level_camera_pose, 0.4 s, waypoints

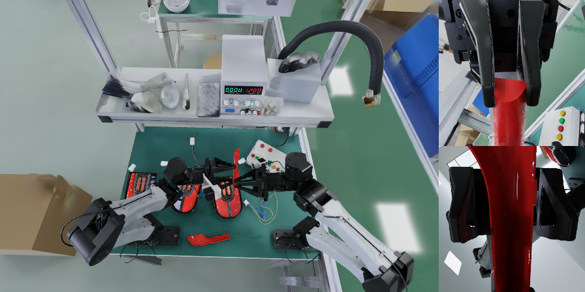R 63 695 268, -98 19 3, 15 85 -50, 18. L 50 723 312, 100 -4 5, 6 85 -52, 55. Camera 971, 1 86 50, 100 -1 0
R516674317402519503515585450018 L512681328600496505506585448055

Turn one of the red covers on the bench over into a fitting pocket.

R516674317402520503515585449012 L513680328600494506508585448040
